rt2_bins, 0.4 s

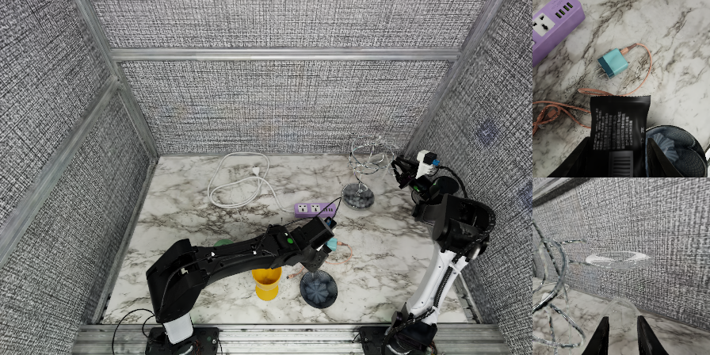R 533 -407 189, 85 51 13, 53 -84 -12, 26. L 215 -80 125, 32 -43 -85, -75 -66 5, 50. Camera -122 64 893, 64 0 -77, 0 -100 0

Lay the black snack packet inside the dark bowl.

0 128 128 128 128 128 128 186 97 124 120 131 130 139 128
